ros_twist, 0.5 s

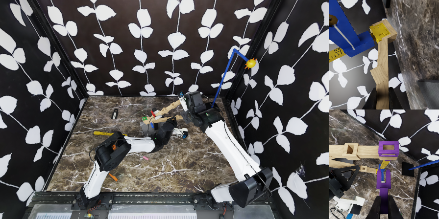R 372 -182 295, 75 1 -67, 37 -84 39, 11. L 431 -113 130, 91 -34 -22, -13 26 -96, 15. Camera -118 -48 892, 64 -1 -77, 0 -100 1

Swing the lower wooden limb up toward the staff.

right_twist: {linear: {x: 0.017, y: 0.011, z: 0.004}, angular: {x: 0.02, y: -0.02, z: 0.03}}
right_gripper: {position: 0.000}
left_twist: {linear: {x: 0.000, y: 0.000, z: 0.000}, angular: {x: 0.00, y: 0.00, z: 0.00}}
left_gripper: {position: 0.000}
